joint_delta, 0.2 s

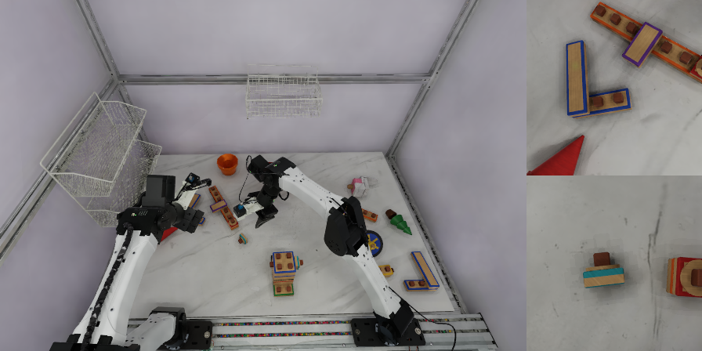R joints 41 142 136 -76 -27 -83, 335 87 97, -21 42 -88, 82 56 7, 56. L joints -3 63 62 -52 0 25, 294 288 225, 61 -4 -79, -39 -88 -26, 87. Camera -127 62 878, 65 -1 -76, -2 -100 0

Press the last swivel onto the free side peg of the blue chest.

R513543545463477461499 L500493499513497502501
